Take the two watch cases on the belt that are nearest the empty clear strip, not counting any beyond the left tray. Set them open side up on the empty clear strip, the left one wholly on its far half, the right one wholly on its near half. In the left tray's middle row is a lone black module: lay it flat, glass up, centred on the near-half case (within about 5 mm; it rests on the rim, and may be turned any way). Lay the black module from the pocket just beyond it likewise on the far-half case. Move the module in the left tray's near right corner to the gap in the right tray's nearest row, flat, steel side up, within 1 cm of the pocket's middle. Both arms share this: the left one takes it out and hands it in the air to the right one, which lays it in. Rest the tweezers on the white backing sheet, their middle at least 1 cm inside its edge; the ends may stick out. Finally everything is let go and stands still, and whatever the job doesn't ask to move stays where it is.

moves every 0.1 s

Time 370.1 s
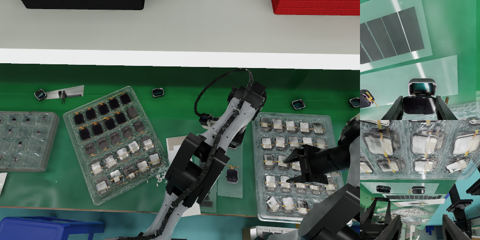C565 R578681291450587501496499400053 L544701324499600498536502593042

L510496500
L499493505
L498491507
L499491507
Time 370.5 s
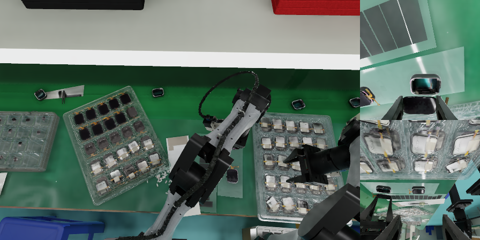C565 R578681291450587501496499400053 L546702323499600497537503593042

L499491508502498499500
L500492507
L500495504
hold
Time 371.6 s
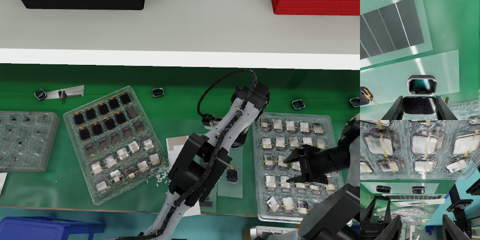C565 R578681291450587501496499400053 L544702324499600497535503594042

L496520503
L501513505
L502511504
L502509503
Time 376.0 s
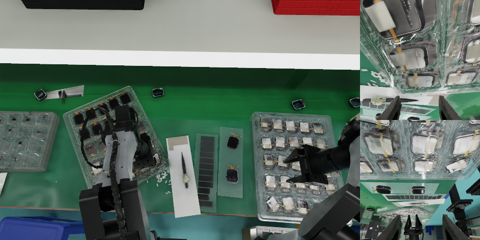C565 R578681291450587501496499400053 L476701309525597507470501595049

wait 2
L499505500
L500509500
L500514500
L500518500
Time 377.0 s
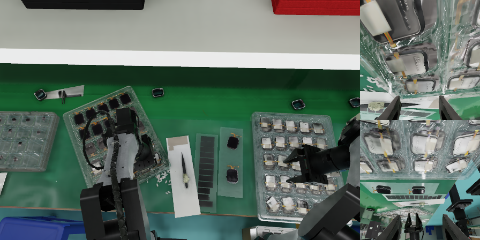C565 R578681291450587501496499400053 L476703309525596509470499595049

L499509500
L500509500
L500507499
L500504499
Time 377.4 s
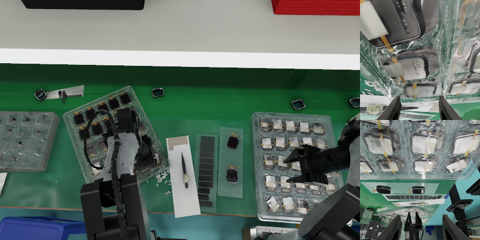C565 R578681291450587501496499400053 L476705309525597508470500595049

hold
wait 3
L499504499
L498507499
L498510499
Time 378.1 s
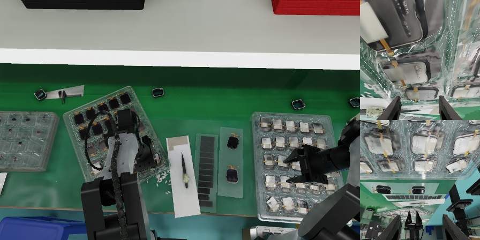C565 R578681291450587501496499400053 L476707309525597507470501595049

L498510500
L498506502
L498505501
L498503500
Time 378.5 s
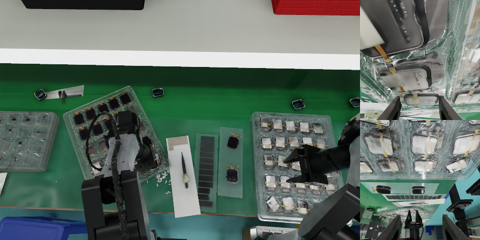C565 R578681291450587501496499400053 L476708309525597507470501595049

L498503500
L498503501500500501495
L498503501500500500495
L498503500499500500494
L499502500499500500494
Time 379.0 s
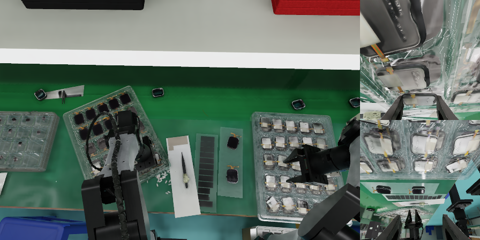C565 R578681291450587501496499400053 L476708309525596508470500595043

R487498501 L500502500499500500494
R475496502 L500502499499500500495
R463495503 L499494499499500500495
R457493506 L500485499499500500507
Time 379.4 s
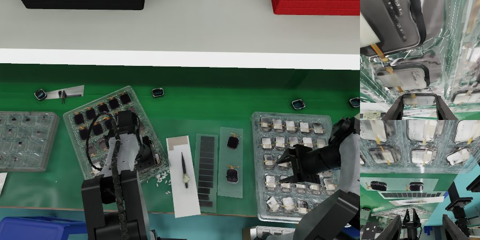C565 R570680291450587499498498400053 L477708309525596508470500595042

R456494507 L500471499
R457495508501504501500 L500458500
R457495508501504501500 L517449497501504501500
R457495509501505501500 L534445490502508501500
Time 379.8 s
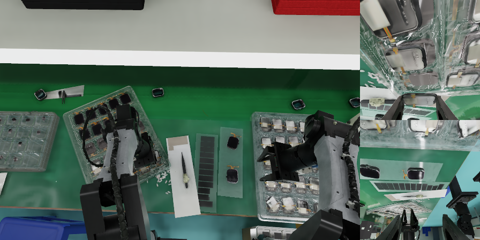C565 R556678292451587499500499400053 L478700309525597506473501596042

R457495509501505501500 L558449480501513501500
R457495509500505502500 L571455474500515500500
R457495510500505502500 L576460472499515500500
R456495510500506502500 L574462473500513500500
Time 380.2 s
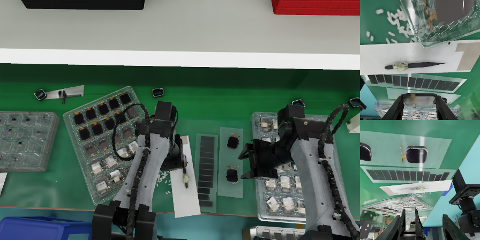C565 R544676293451587499501499400053 L499691303526597500493501600042

R458496509501506501500 L561465479501509500500
R459495509501506501500 L548469483502506500500
R473497509501506501500 L524476490
R486499509501505501500 L508481497502497500500
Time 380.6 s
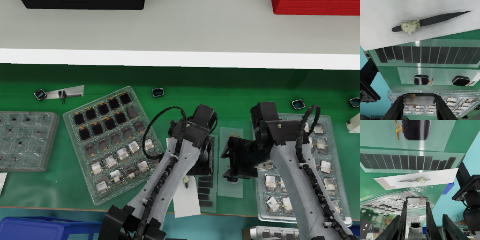C565 R531675294451587499499498400053 L519685296526596496508502600042

R496499509502505501500 L498485500501495500500
R498499507502503501500 L498485501502496500500
R499499506502502501500 L498485502503497500500
R499499506 L498485502503498500500
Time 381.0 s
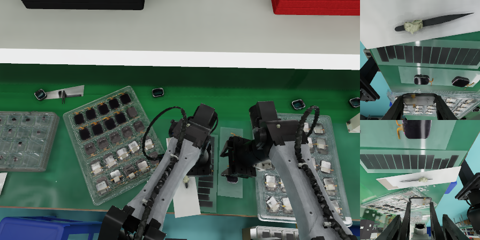C565 R530675295451587500496498400053 L518684296525597496506503600042

R498499505 L498487502503498500500
R498499503 L499490500
R499500502 L499495499
hold
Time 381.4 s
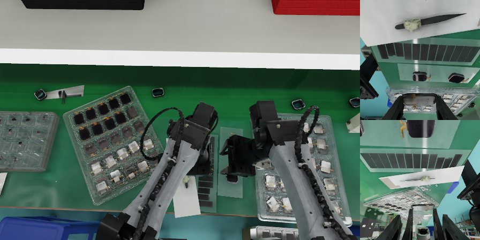C565 R530675296451587502495499400053 L518681296525597498504501600042

hold
hold
hold
R495506498
R490512498
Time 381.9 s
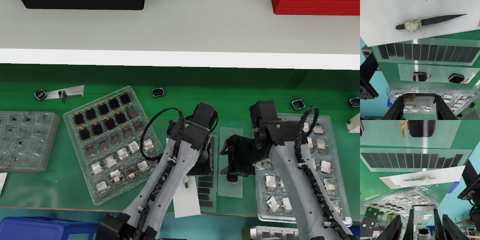C565 R530676296451587502495499400053 L518681296525597498504501600042

R486517497
R483518499
R485514502
R487510504
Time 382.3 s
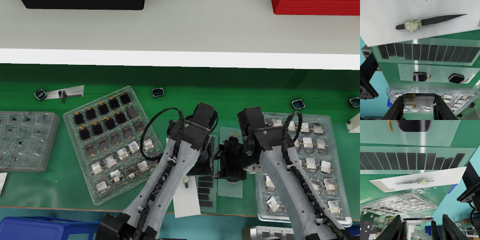C565 R525681294450587500497498400053 L518681296525597498504501600042

R490506505
R491505504
R495504502
R497503501
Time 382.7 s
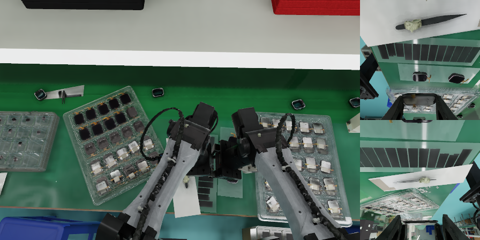C565 R522682295450586501496499400053 L518681296525597498504501600042

R500503500500500499495
R500502500500499499495
R500502500500499499494
R500502499500499499494
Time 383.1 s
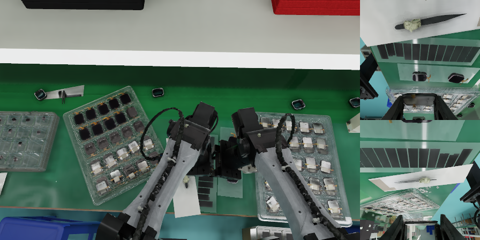C565 R522682295450586501495499400047 L518681296525597498504501600042

R500502499500499499494
R500502499500499499494
R500502499500500499494
R500502499499500499494
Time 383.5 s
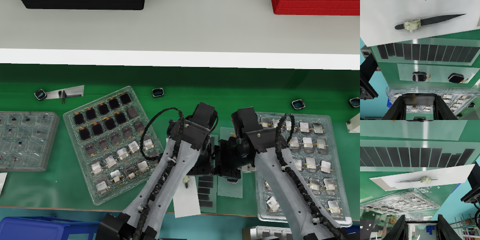C565 R522682296450586502496500400042 L518681296525597498504501600042

R501502499499500499495
R501502499499500499495
R501502499499500499507
R501502499
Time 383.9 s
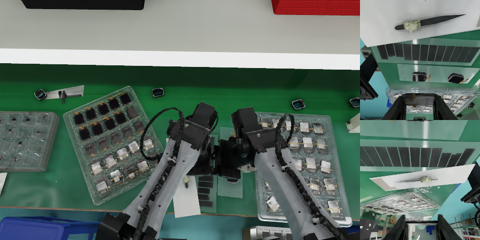C565 R522682296450586502496500400042 L518681296525597499504500600042

hold
hold
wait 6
L500500501500500499514
hold
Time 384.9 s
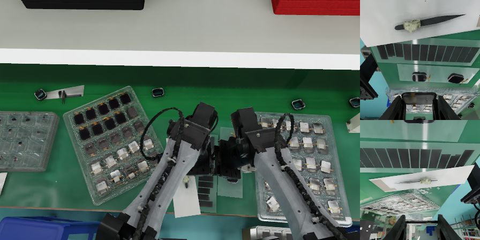C565 R522682296450587502496499400042 L518681296525597499504500600047

L500500500500500500512
R498496501
R512495502502500502500 L489496499
R526496501502500502500 L479492499
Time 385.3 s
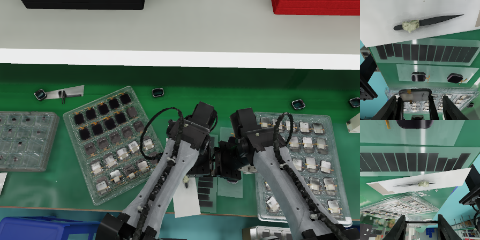C565 R524684295452588500496497400042 L517681297525597499504500600058

R549498496502499502500 L471488499500503501500
R565500491502498502500 L470484497501507502500
R575502483502496502500 L470482495507522506507
R578504477502493502500 L469482494511535511507
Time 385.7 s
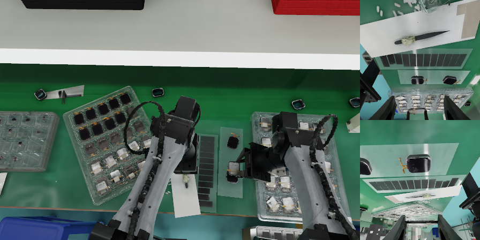C565 R543684294452588503489498401042 L509678298524597500507498600061

R578507473502491502500 L465483493514545516510
R579508472502490501500 L461483495517550519506
R579507472503490496500 L458483497518553521510
R581505473504490491500 L457483498519554523507
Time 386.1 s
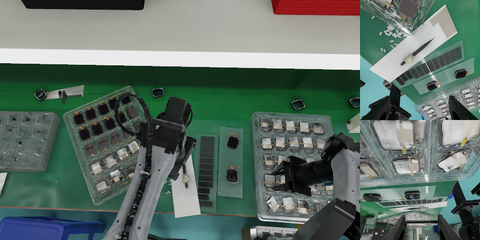C565 R573689284451587503487496401042 L499671298513599511555483582075

R582507470503490488500 L457485498518555524510
R583509468502491487500 L457487498518555525507
R582511468501492487500 L458489500517555525510
R580511469500493487500 L460489502518556525507
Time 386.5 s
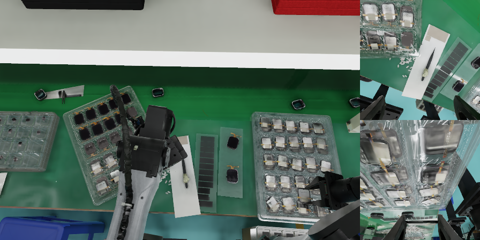C565 R595692275459591503488498401042 L488666297504597525586484548086

R565511477501494488500 L466490505517551522507
R550511484501494490500 L472491506515546520500
R529507492502495493500 L485494506510533514500
R519502498502496495500 L495498507506522509500
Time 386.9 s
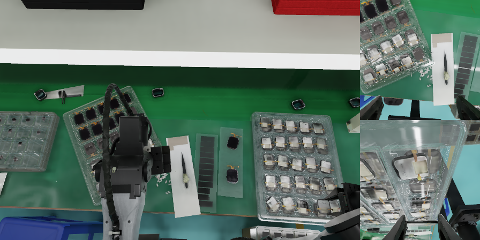C565 R610697268466594501492498400042 L478663297500592538600498505093

R513499501502498496500 L501501506504513504500
R511498502502498497500 L501502505503507502500
R510498502502499497500 L501502504502504501500
R509498502502499497500 L500501504502502500500
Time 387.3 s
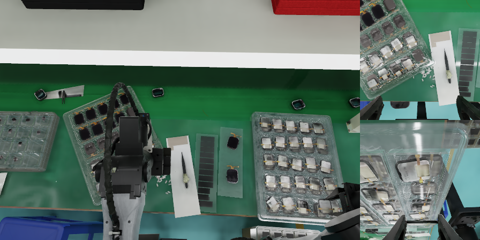C565 R611696268468595501494499400042 L478663298501592539600500496093

R508498501 L500501503
R505499500 L500501502
R503499499
hold
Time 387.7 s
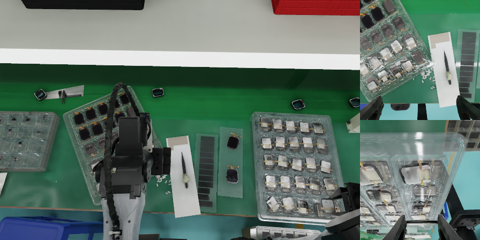C565 R613696268470595502494500400042 L478663298502591540600500496093

hold
hold
hold
R498509500
R497517500
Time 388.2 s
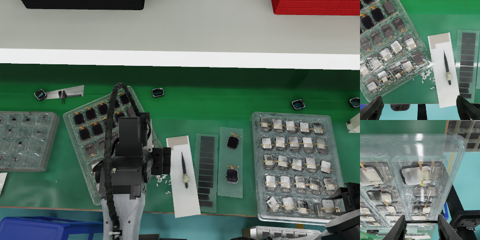C565 R613697269471596502494500400042 L478663299502591541600500496093

R495524500
R492528499
R494523500
R496517501
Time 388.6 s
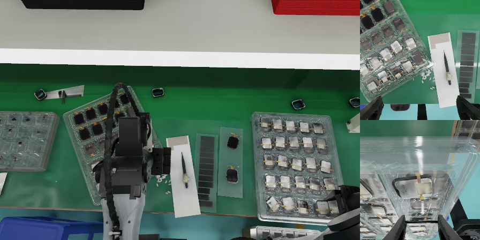C565 R613703268470595502494500400042 L478663299502591541600500496093

R497513501
R496512500
R494510500
R494508499
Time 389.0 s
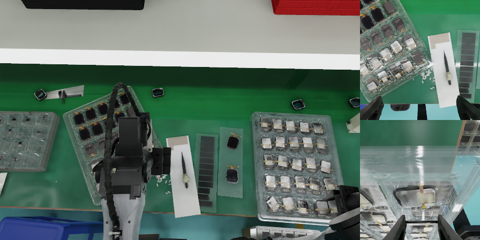C565 R613705269471596503494501400042 L478663299502591541600500496093

R493505499
R493505499
R492504499
R492504498
